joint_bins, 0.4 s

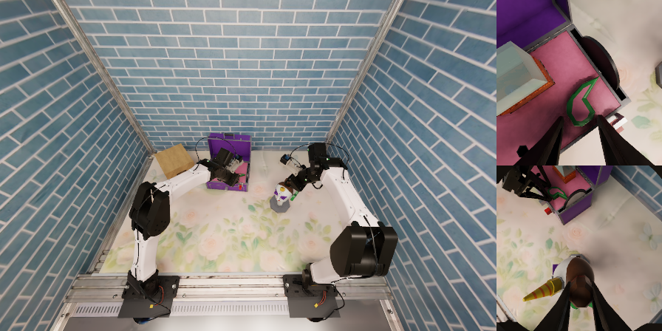R joints -1 90 82 -60 -24 -45, 358 -246 194, 35 40 -85, 75 -67 0, 28. L joints -33 123 101 -37 3 5, 448 5 92, 40 -33 -85, -62 -78 1, 47. Camera -54 -58 801, 64 -1 -77, -1 -100 1

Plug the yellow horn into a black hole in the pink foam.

128 128 128 128 128 128 50 88 81 71 200 95 118 127
